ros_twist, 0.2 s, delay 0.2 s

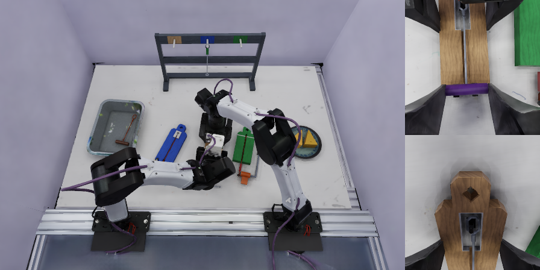R 317 -33 19, 8 -3 -100, -15 -99 2, 72. L 215 -19 44, 78 -14 -61, -18 -98 0, 55. Camera -148 8 966, 46 1 -89, 0 -100 -1

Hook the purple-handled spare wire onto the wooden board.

right_twist: {linear: {x: 0.000, y: 0.000, z: 0.000}, angular: {x: 0.00, y: 0.00, z: 0.00}}
right_gripper: {position: 0.031}
left_twist: {linear: {x: -0.032, y: 0.009, z: 0.001}, angular: {x: -0.02, y: 0.05, z: 0.03}}
left_gripper: {position: 0.015}
